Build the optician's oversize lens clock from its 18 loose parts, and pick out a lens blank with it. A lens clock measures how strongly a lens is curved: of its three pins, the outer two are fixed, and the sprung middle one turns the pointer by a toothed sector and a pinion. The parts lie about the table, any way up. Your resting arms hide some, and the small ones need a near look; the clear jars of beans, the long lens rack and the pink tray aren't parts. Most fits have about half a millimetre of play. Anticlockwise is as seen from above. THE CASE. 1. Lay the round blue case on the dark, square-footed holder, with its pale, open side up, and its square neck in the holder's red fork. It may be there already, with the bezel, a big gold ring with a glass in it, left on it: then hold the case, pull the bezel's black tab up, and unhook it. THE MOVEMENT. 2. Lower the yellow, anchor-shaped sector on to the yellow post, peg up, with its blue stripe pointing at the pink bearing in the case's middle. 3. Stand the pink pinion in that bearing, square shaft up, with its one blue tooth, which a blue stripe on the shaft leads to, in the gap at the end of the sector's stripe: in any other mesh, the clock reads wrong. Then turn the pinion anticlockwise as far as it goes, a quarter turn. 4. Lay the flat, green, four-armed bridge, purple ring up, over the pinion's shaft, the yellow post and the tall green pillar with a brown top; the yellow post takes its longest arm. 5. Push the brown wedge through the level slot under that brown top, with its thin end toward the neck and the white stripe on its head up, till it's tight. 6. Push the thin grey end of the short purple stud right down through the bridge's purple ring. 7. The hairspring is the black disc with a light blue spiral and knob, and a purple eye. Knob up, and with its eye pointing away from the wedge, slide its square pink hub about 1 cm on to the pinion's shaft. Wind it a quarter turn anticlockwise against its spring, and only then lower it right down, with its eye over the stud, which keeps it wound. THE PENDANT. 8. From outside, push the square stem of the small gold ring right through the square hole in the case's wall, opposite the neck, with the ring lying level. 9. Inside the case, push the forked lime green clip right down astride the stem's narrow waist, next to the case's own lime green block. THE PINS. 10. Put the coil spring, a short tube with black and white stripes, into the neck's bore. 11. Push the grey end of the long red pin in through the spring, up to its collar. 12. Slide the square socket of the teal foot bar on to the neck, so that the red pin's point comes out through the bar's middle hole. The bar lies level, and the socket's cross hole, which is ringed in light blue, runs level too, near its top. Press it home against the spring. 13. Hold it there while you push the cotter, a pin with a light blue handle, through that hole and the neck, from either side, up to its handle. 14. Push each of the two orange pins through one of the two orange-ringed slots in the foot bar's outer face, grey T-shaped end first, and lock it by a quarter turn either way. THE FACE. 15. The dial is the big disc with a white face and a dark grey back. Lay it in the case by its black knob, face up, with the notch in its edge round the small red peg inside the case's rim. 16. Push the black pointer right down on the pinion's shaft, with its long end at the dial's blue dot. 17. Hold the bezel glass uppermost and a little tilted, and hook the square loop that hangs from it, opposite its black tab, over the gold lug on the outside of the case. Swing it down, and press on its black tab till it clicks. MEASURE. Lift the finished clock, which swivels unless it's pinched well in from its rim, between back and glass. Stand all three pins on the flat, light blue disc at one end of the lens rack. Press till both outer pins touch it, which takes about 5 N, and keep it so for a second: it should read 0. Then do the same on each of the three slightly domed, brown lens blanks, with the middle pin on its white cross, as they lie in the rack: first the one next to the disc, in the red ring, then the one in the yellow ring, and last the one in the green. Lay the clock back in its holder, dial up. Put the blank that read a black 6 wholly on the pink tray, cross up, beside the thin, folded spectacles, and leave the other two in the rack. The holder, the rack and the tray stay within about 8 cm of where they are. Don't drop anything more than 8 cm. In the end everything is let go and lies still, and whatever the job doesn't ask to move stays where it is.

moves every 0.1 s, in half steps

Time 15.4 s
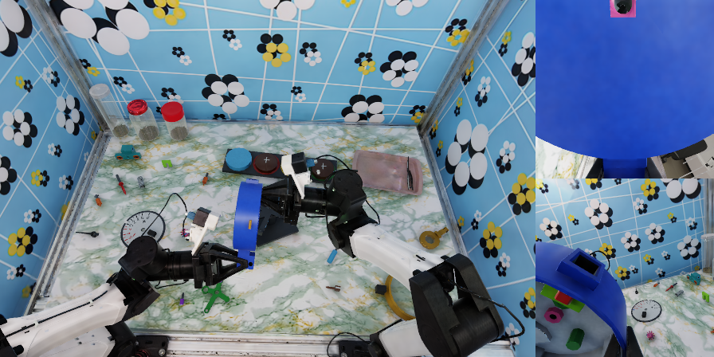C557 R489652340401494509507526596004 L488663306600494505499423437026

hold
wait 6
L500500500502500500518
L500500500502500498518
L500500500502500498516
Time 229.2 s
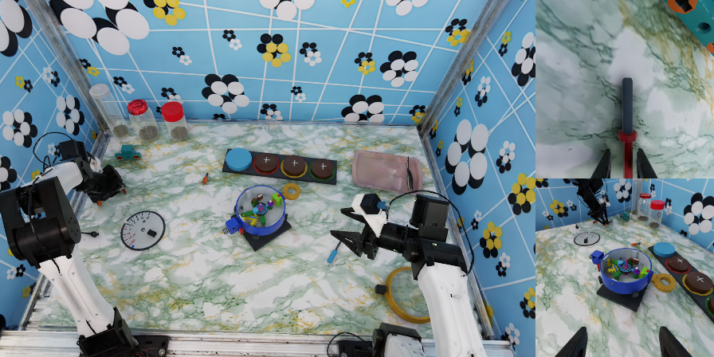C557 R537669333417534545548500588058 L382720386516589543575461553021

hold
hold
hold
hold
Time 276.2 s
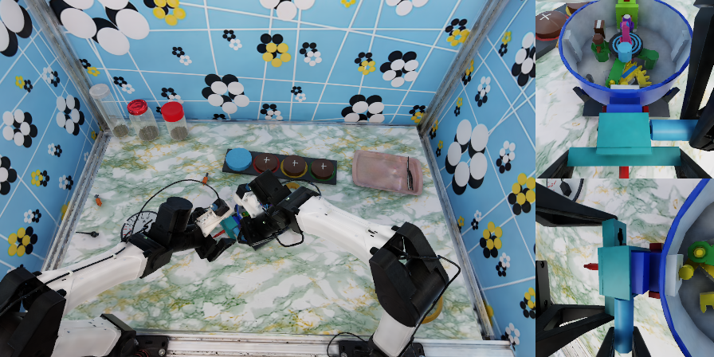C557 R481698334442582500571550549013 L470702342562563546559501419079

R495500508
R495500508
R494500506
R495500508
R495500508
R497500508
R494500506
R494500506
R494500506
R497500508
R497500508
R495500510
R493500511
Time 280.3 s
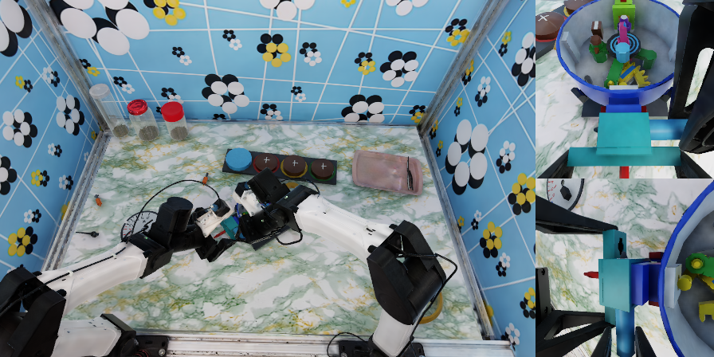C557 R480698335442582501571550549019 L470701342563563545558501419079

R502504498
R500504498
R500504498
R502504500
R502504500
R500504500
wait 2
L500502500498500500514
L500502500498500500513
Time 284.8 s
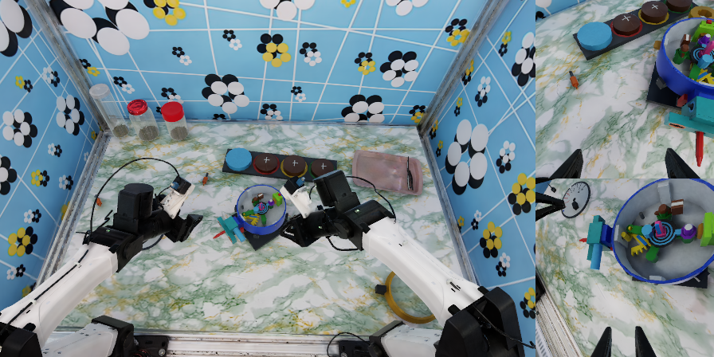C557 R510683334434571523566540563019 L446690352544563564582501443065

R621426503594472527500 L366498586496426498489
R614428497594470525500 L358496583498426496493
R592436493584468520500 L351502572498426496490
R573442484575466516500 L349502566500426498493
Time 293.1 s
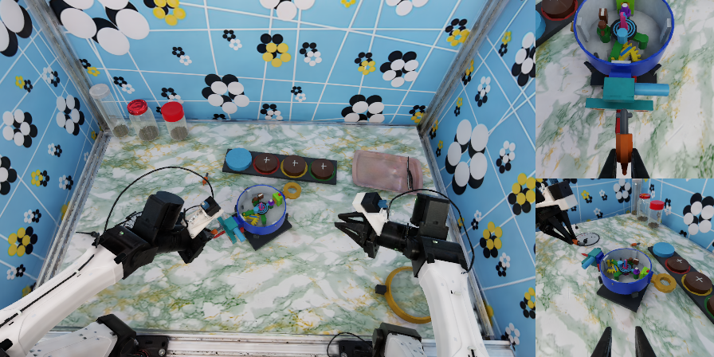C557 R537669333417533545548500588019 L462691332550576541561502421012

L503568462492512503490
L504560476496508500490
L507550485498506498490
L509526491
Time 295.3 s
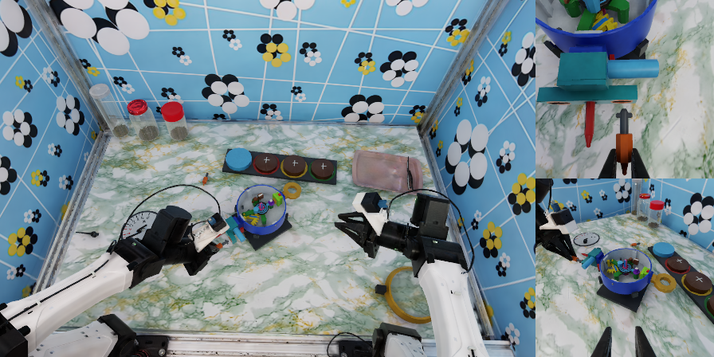C557 R537669333417533545548500588019 L465702329553577537557500418012

L502500506
L502502506
L500502504
L500502504
L500502504
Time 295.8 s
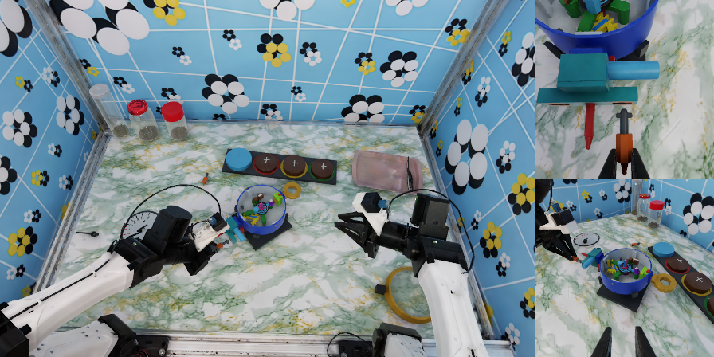C557 R537669333417533545548500588019 L465702329553576537557500418012

L500500504
L500498504
L500496504
L500496504
L500496504
L500496504
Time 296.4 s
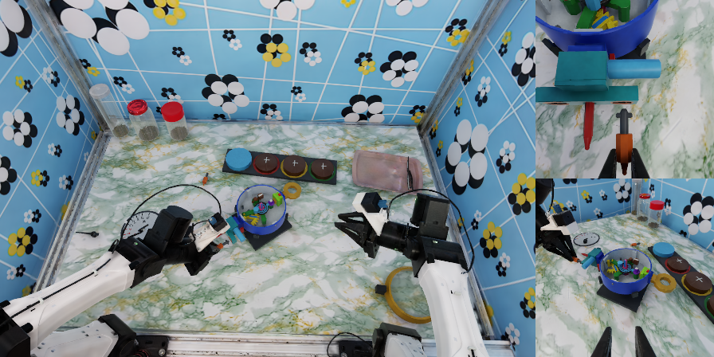C557 R537669333417533545548500588019 L465702329553577536558499418012

L500494506504500498490
L501492508
L500492506
L500494504
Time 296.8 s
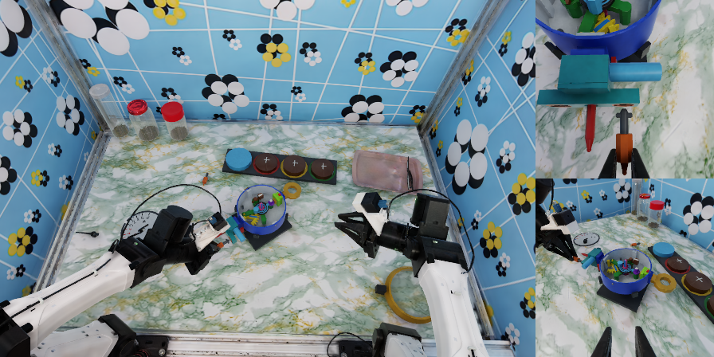C557 R537669333417533545548500588019 L465702330553576537558500418012

L500496502
L500494502
L500496502
L500496502
L500496502
L500496502
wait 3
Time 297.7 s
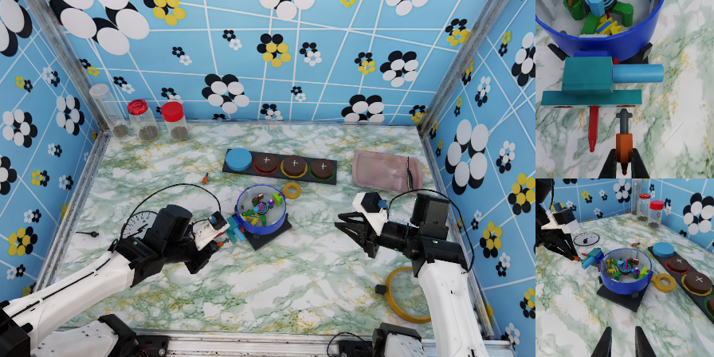C557 R537669333417533545548500588019 L465701330553576538558500418012

hold
hold
L504498500
L508498503502498500490
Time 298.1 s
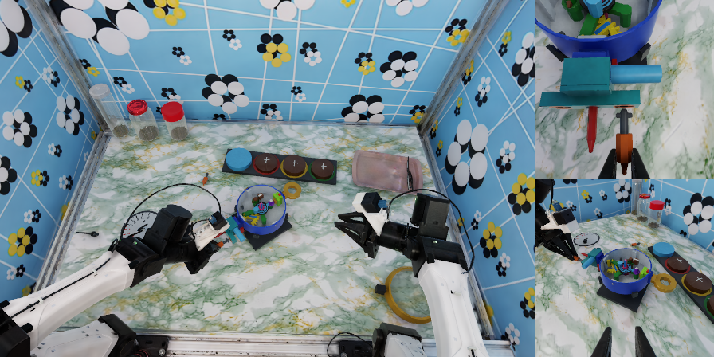C557 R537669333417533545548500588019 L465701330554576537557500418012

L510500505
L511502507
L511504507
L513502509
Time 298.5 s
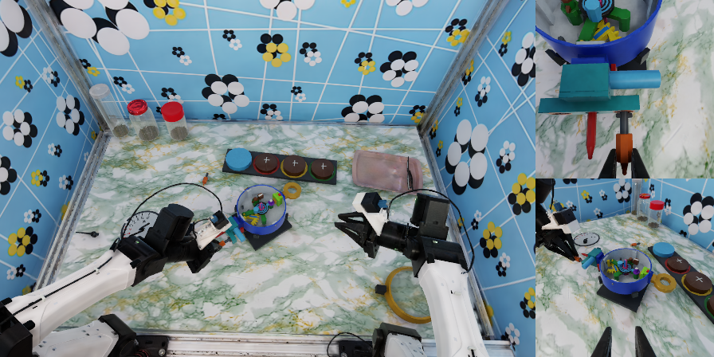C557 R537669333417533545548500588019 L466701331554576537557500418012

L509502509
L507500508
L504500506
L504500504
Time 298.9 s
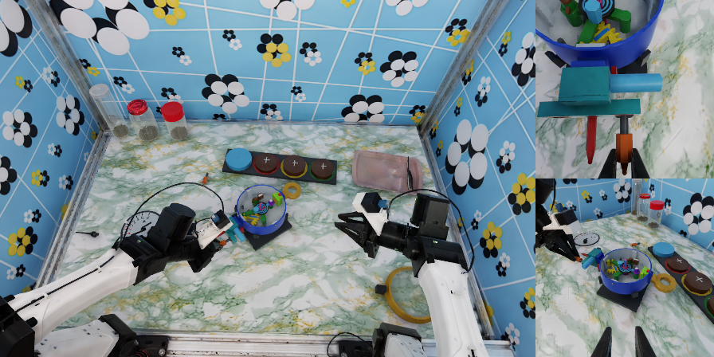C557 R537669333417533545548500588019 L467701331554576537557500418012

L504500504
L504500504
L502500504
L502500504
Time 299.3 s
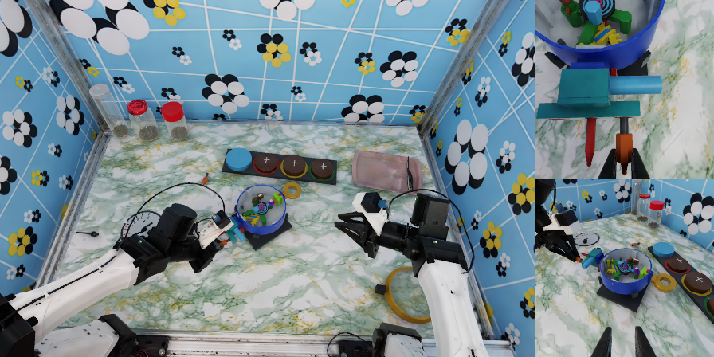C557 R537669333417533545548500588019 L467701331553576538558500418012

hold
hold
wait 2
L504498506
L509498509
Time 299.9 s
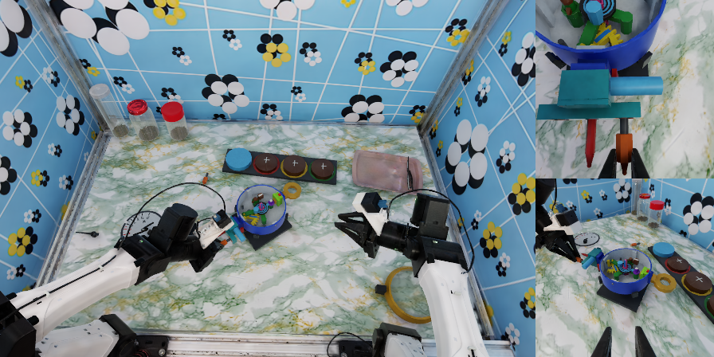C557 R537669333417533545548500588019 L468702332553576538558500419012

L511498511
L513500511
L513500511500502498490
L511500509
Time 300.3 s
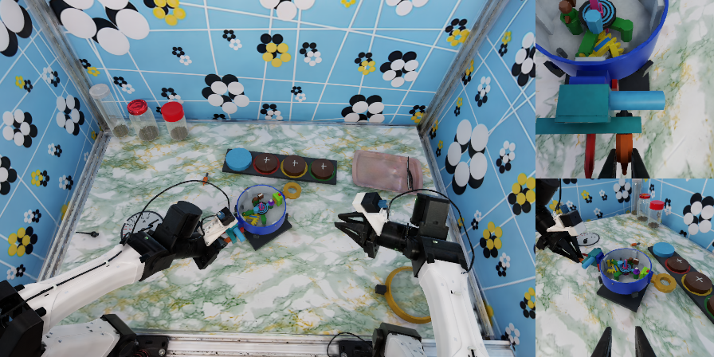C557 R537669333417533545548500588019 L470702333553576538558500418012

L506498506
L502498502
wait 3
L504498502
L504498500
L504498500
L504498500
L504498500
hold
L502498500510500503490
L500496500519500507490
L498496502531498516490
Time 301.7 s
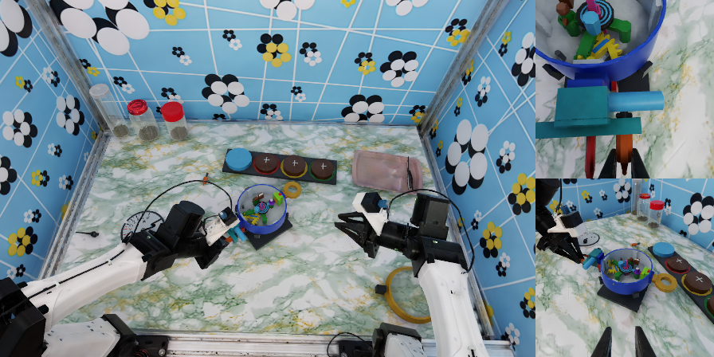C557 R537669333417533545548500588019 L471702333552576539557503418012

L496498502540498523490
L492498505546498529490
L490498507548496530490
L486498507551496532490
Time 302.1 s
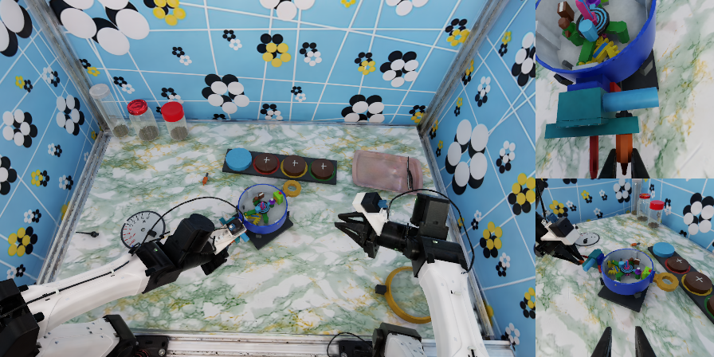C557 R537669333417533545548500588019 L472702333543573553555525421012

L486496507553496534490
L485496507553498534490
L484496505553498536490
L486498507551498534490
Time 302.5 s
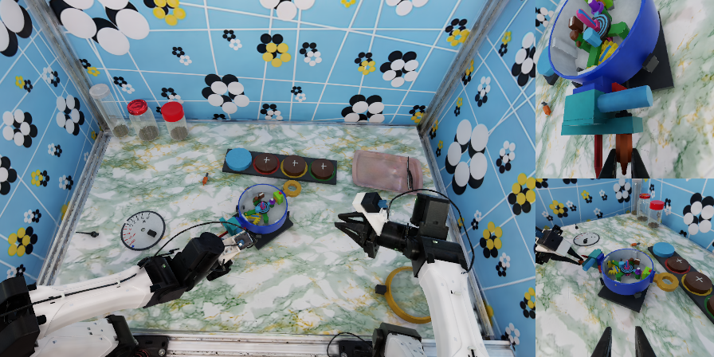C557 R537669333417533545548500588019 L472702333533564569548552429012

L486498507551496536490
L486496505549496534490
L486496505549496534490
L484496503545496533490
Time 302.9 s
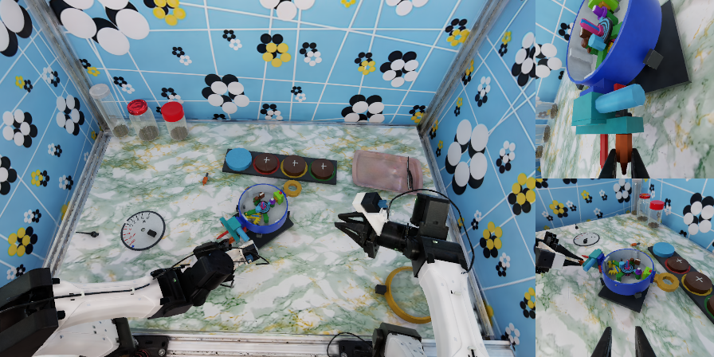C557 R537669333417533545548500588019 L472702333523552582538573443012

L484496503542496531490
L484496503538496529490
L484496501534498527490
L484496501530498524490
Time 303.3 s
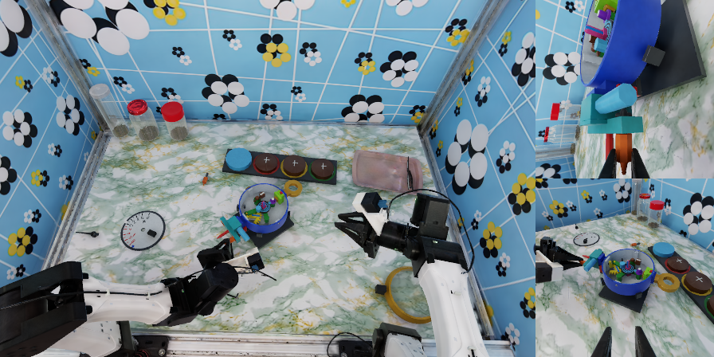C557 R537669333417533545548500588019 L472702334518539590528586457012

L484496499528496522490
L484496499526496522490
L486496497524496520490
L484496497521496518490
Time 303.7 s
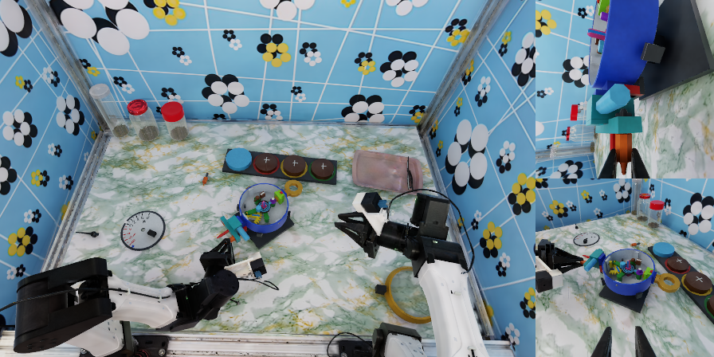C557 R537669333417533545548500588019 L472702334515530594520592467012

L484496497521498518490
L484496497519498517490
L484496497519498517490
L484496497517496515490
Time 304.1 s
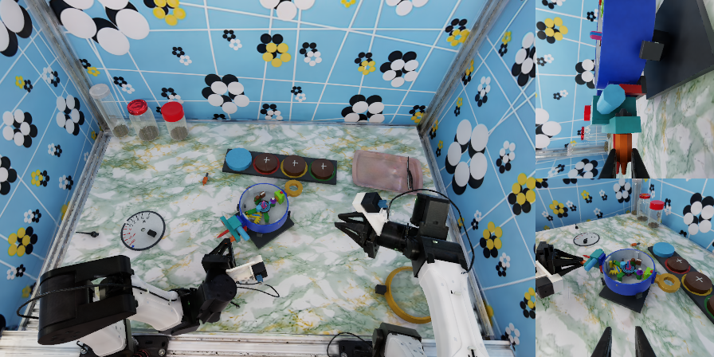C557 R537669333417533545548501588019 L472702334513522597514596476012

L484496495517496515490
L484496495515496515490
L484496495515498513490
L484498495513498513490
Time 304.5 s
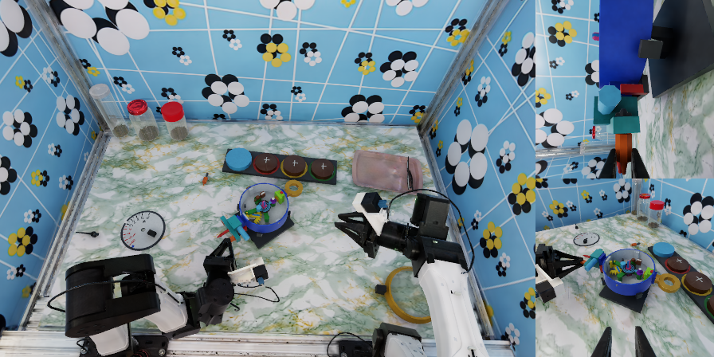C557 R537669333417533545548501588019 L472701334512517598509598482012

L484498495513498513490
L486496495511496511490
L486498495509496511490
L486498495507498508490
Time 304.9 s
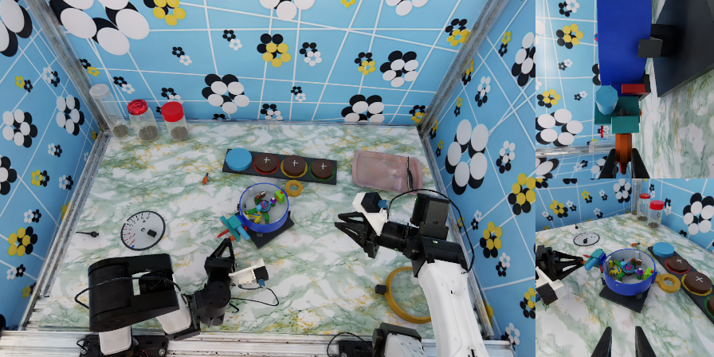C557 R537669333417533545548501588019 L472701334511511599504599488012

L484498495502498506490
L483500493
L483502493
L486502495
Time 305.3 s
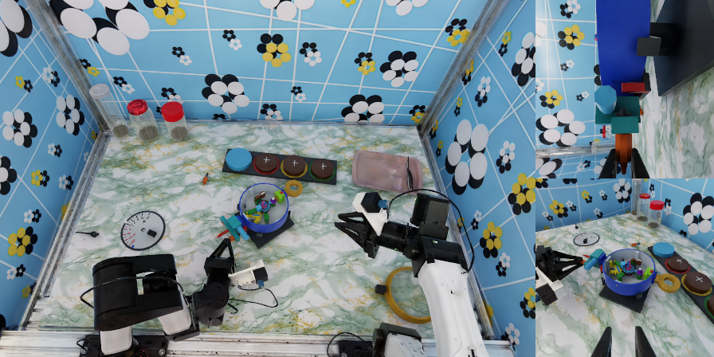C557 R537669333417533545548501588019 L472701334511511599503599489012

L488500495
L490500497
L492500499
L492500499
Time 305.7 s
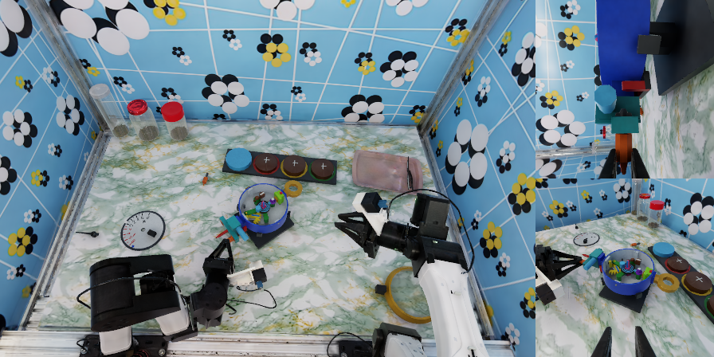C557 R537669333417533545548501588019 L471701334512511599503599489012

L492502499
L492502499
L494502500
L494502500
L494502500
L494502500
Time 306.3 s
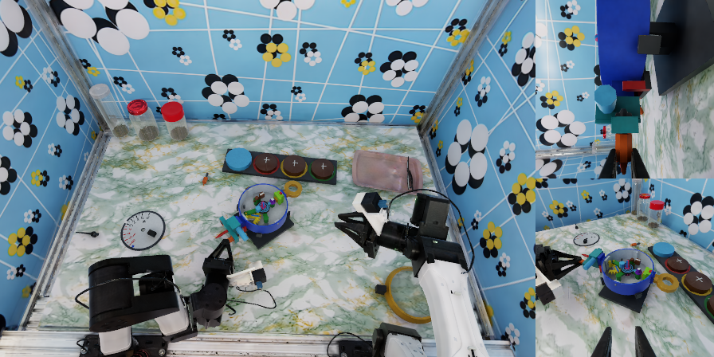C557 R537669333417533545548501588019 L471701334512511599502599489012

L494502500
L494502500
L496502502
L496502502
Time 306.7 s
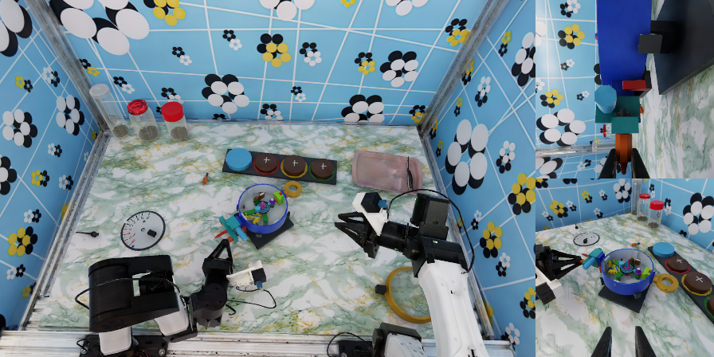C557 R537669333417533545548501588019 L471701333511511599503599489012

hold
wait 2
L498502500500498502522
L498502500500500502522
L500502500500500502519
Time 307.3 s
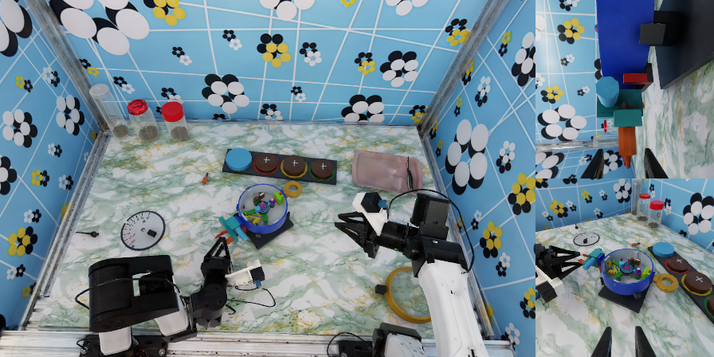C557 R537669333417533545548501588019 L469701334508510599502599489032

L510502499
L514502499500508500500
L514502501500508500500
L514502501500506500500
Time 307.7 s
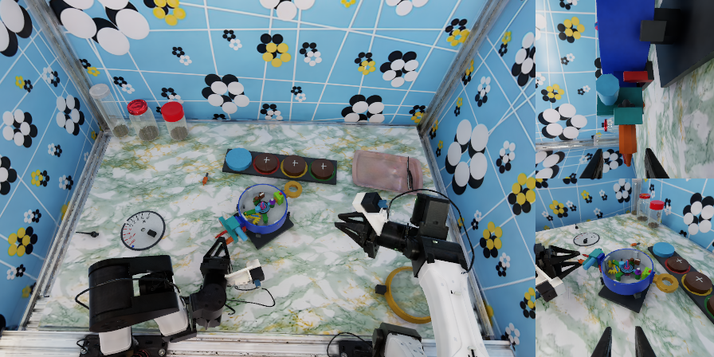C557 R537669333417533545548501588019 L469701334507510599502599490033

L512502499
L510502499
L508502501
L506500502
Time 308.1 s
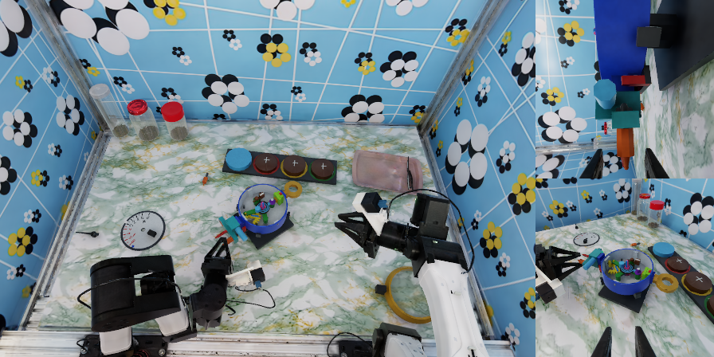C557 R537669333417533545548501588019 L470701334509510599501599489033

L504500502
hold
hold
hold
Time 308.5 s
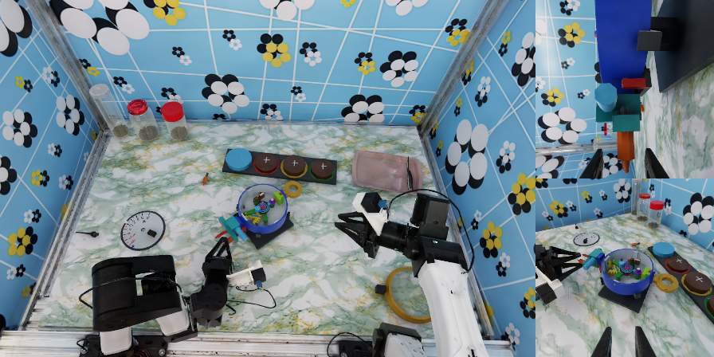C557 R537669333417533545548501588019 L470701334510510599502599490033

hold
L499498484
L496498470
L493494460
L481488457
L462460469496492494500
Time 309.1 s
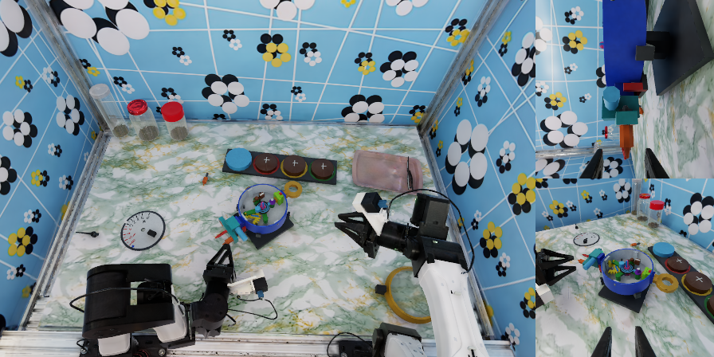C557 R537669333417533545548501588019 L472700329514510599502599490033

L448438478495490492500
L432410499489490483500
L425408512485490483500
L425424538474490476500
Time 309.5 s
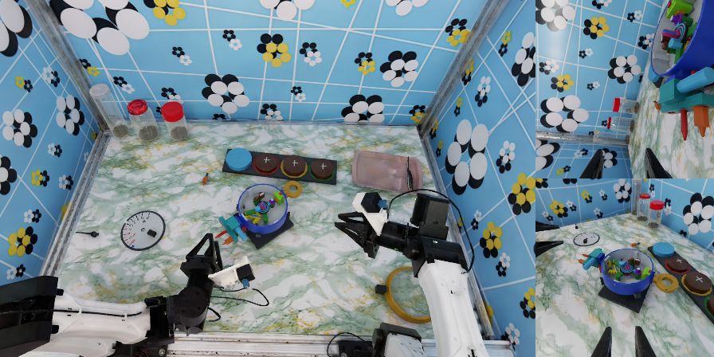C557 R537669333417533545548501588019 L464678328511508599526596489033

L434438561466492469500
L449488592457494457500
L464526607452498444500
L483570614451500434500
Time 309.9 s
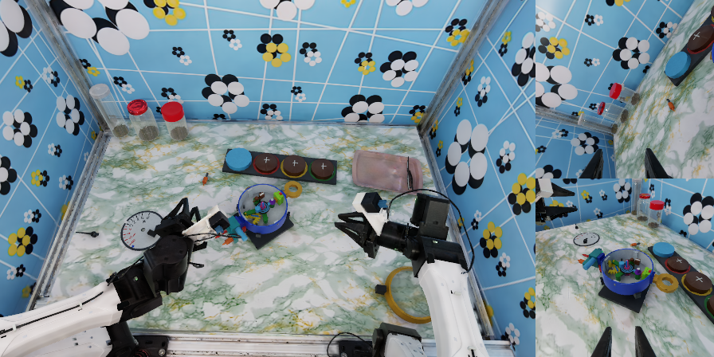C557 R537669333417533545548501588019 L452668343503516599549585484033

L503588612454502423500
L512594605462500417500
L514580603471494410500
L512564603483488407500
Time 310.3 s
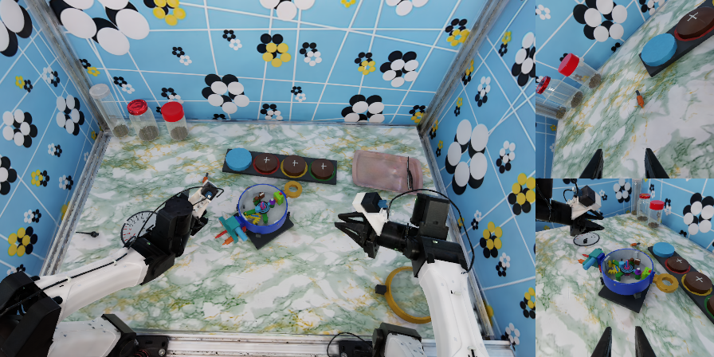C557 R537669333417533545548501588019 L448690363505542590577556470033

L510560606487484409500
L504560602491482412500
L498560600491480414500
L500550584497484430500
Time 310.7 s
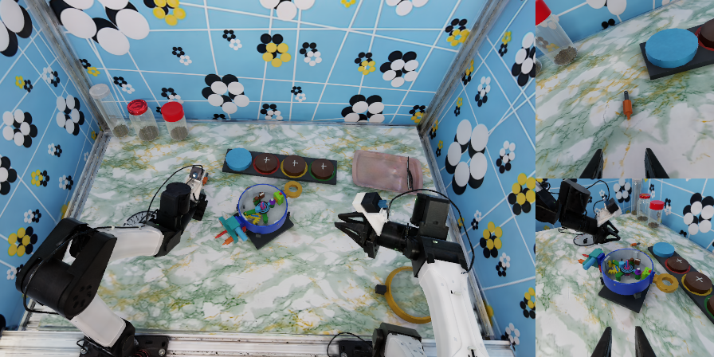C557 R537669333417533545548501588019 L445707378510550586595521477033

L505542572502488444500
L514526551505494462500
L515516541508498475500
L510496527509498483500
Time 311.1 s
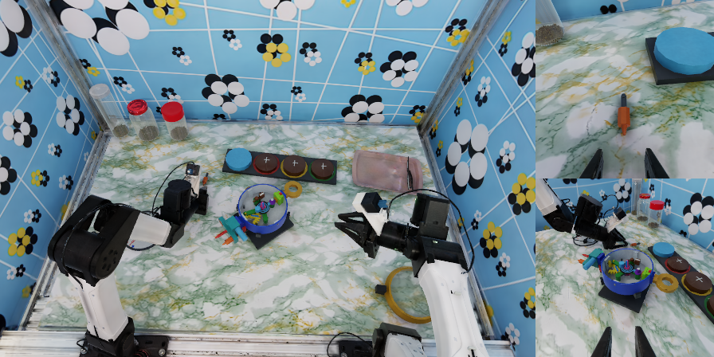C557 R537669333417533545548501588019 L445715385514550585598505481033

L506486520509500489500
L503482512508498493500
L501484510506498496500
L499488508
